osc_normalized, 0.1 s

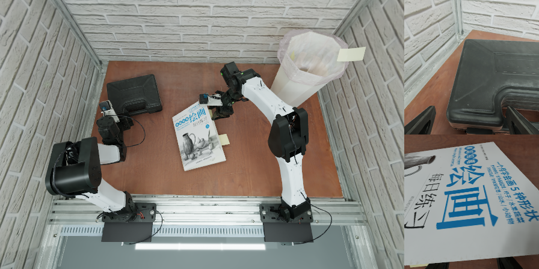R 405 -22 86, -11 51 -85, 99 16 -3, 50. L 400 406 75, 88 30 -37, 32 -95 0, 83. Camera -12 37 844, 38 -1 -92, 0 -100 2

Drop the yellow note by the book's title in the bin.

[-0.027, 0.079, 0.036, 0.033, 0.002, -0.032, 0.01, -0.001, 0.003, 0.029, -0.001, 0.070, -0.083, -0.75]
